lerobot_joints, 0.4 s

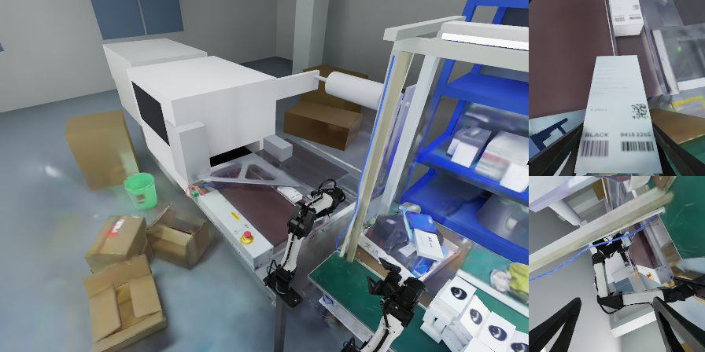R joints 3 40 39 -18 -58 99, 210 -75 292, 45 88 -17, -44 6 -90, 94. L joints 8 108 94 -60 -32 -64, 399 373 162, 17 55 -82, 97 -24 5, 81. Camera -572 -286 1244, 53 61 -59, 75 -66 0
{"right_j1.pos": 3.0, "right_j2.pos": 40.3, "right_j3.pos": 39.4, "right_j4.pos": -17.5, "right_j5.pos": -58.2, "right_j6.pos": 98.7, "right_grip.pos": 100, "left_j1.pos": 7.8, "left_j2.pos": 107.5, "left_j3.pos": 94.1, "left_j4.pos": -59.9, "left_j5.pos": -31.5, "left_j6.pos": -64.4, "left_grip.pos": 86}

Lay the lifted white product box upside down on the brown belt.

{"right_j1.pos": 3.0, "right_j2.pos": 40.3, "right_j3.pos": 39.4, "right_j4.pos": -17.5, "right_j5.pos": -58.2, "right_j6.pos": 98.7, "right_grip.pos": 100, "left_j1.pos": 7.5, "left_j2.pos": 123.0, "left_j3.pos": 110.2, "left_j4.pos": -60.3, "left_j5.pos": -46.5, "left_j6.pos": -67.8, "left_grip.pos": 62}
